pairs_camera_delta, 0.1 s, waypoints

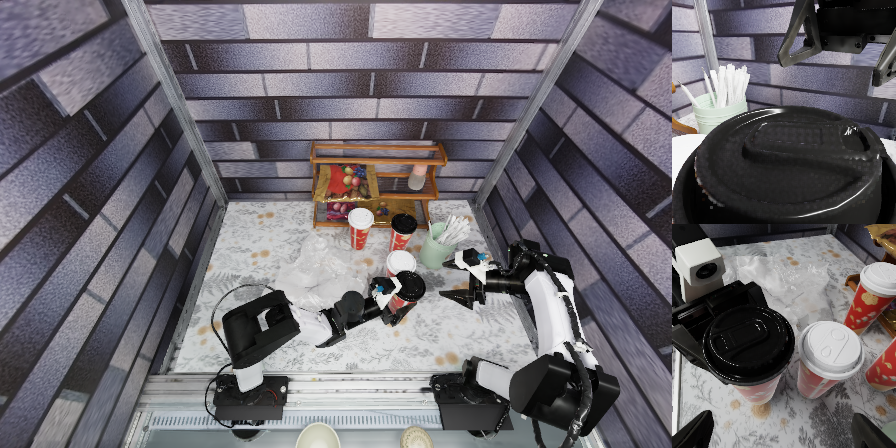R 293 145 713, -83 7 56, 33 -75 58, 86. L 192 194 763, 91 -32 27, 42 70 -58, 79. Camera 899, 0 -64 -77

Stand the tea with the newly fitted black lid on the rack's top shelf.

R: position x=-47 y=-12 z=-3 rotation rx=+5.7 ry=-15.7 rz=+13.2 grip=-1 | L: position x=-75 y=-85 z=-62 rotation rx=+0.4 ry=+1.5 rz=-0.5 grip=-3
